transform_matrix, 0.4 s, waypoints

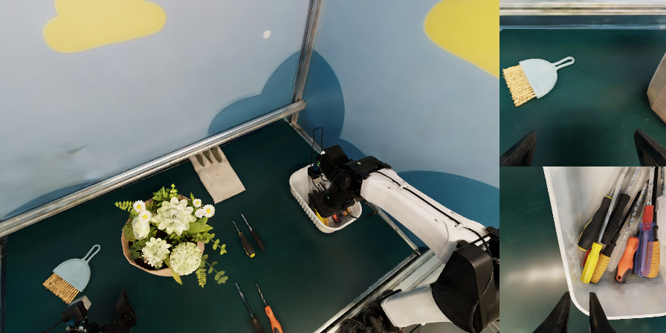R 304 -348 109, 11 -2 -99, -14 -99 0, 21. L 381 295 74, 90 -6 -43, -5 -100 3, 92. Camera 155 2 762, 50 -29 -82, -50 -87 1
right matrix: 0.983 -0.142 0.113 0.304 -0.140 -0.990 -0.021 -0.348 0.115 0.005 -0.993 0.109; gripper: 0.021
left matrix: 0.432 -0.052 0.901 0.381 0.002 -0.998 -0.058 0.295 0.902 0.027 -0.431 0.074; gripper: 0.092

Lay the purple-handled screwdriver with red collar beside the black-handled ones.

right matrix: 0.989 -0.079 0.129 0.374 -0.078 -0.997 -0.013 -0.448 0.130 0.003 -0.992 0.110; gripper: 0.020
left matrix: 0.431 -0.052 0.901 0.381 0.002 -0.998 -0.059 0.295 0.902 0.027 -0.430 0.074
